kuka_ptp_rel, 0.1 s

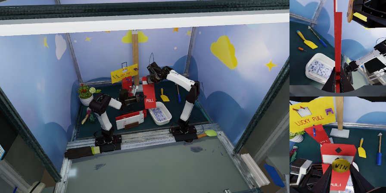R joints 47 84 97 -60 23 29, 296 -73 330, 72 19 -67, 19 -98 -7, 44. L joints -39 82 30 47 40 -39, 234 -19 217, 21 -98 -5, -74 -19 65, 9. Camera -795 143 1051, 77 -12 -62, -15 -99 0

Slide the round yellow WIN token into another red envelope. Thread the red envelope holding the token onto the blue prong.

R: PTP_REL {A1 -0.06, A2 0.07, A3 0.01, A4 -0.05, A5 0.10, A6 0.05}
R: GRIP(0.0)
L: PTP_REL {A1 -0.12, A2 0.05, A3 0.02, A4 0.06, A5 -0.11, A6 0.06}
L: GRIP(0.0)
